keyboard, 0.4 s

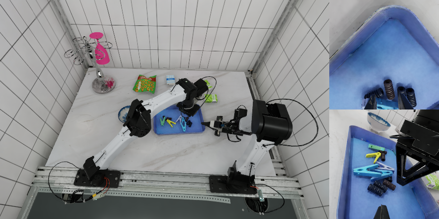R 199 782 452, -93 18 30, 19 -46 87, 0. L 123 784 516, 12 99 12, 77 -2 -63, 26. Camera 833, -1 82 57, 100 1 0

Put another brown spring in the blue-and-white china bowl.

L> f1 s1 x1
